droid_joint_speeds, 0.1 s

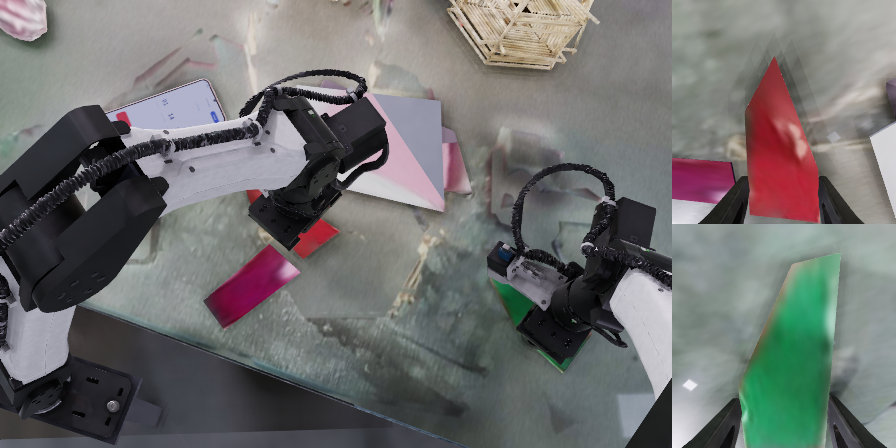R joints -2 97 51 -44 -1 -70, 265 -286 13, 0 1 -100, 93 -37 0, 60. L joints -37 114 76 -52 0 -103, 286 64 24, 0 -1 -100, 92 -40 1, 51. Camera 9 5 862, 33 1 -94, 30 -95 10

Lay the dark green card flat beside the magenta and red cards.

[0.01, -0.13, 0.13, -0.31, 0.01, 0.01, 0.51, 0.00, -0.01, 0.00, 0.00, 0.00, 0.00, 0.57]
